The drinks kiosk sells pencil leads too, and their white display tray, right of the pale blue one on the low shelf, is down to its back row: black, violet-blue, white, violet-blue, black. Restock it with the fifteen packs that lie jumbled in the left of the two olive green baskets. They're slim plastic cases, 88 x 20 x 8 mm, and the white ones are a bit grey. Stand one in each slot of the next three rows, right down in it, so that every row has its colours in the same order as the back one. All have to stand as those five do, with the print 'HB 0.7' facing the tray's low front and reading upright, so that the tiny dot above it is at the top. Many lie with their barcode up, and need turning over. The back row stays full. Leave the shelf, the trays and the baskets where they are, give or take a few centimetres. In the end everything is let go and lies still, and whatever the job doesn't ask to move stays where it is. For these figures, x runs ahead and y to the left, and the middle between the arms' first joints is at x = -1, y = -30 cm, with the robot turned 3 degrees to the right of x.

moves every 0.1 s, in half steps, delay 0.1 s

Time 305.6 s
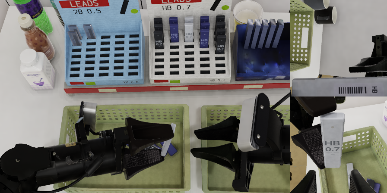C563 R507650299409536518523510597025 L496651300594523523522403507087

hold
hold
R482498504498498502510
R469496507496498504510
R463496508496498504505
R475496507
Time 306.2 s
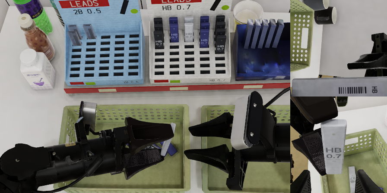C563 R504649300408536517522511597034 L496651300594523523522403507087

R481496506
R481496506
R480496504
R486496503
R488498503
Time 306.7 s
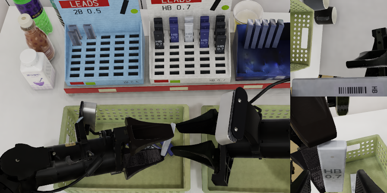C563 R499649301408535516522512597034 L496651300594523523522403507087

R486498503
R488498503
R490498503
R492500503
R494502501
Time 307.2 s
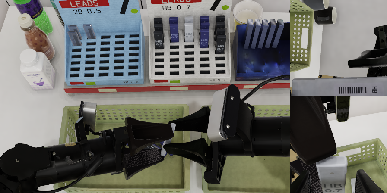C563 R496648302407534517522512597034 L496651300594523523522403507087

hold
hold
hold
hold
R502502500502500498478
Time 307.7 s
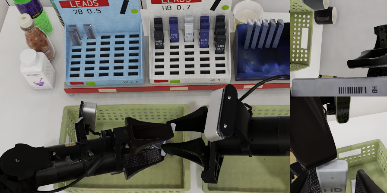C563 R496648302407534517522512597034 L496651300594523523522403507087

R502502500500500498478
R500500500500500500488
R502500502500500500493
R502500502500500500493
R502500500500500500493
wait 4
L500500500500500500514
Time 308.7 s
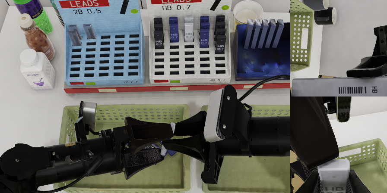C563 R496648302408535516522512597019 L495651301594523524522403507087

L500500500500500500513
L500500500500500500509
hold
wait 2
L488498505
L479494508
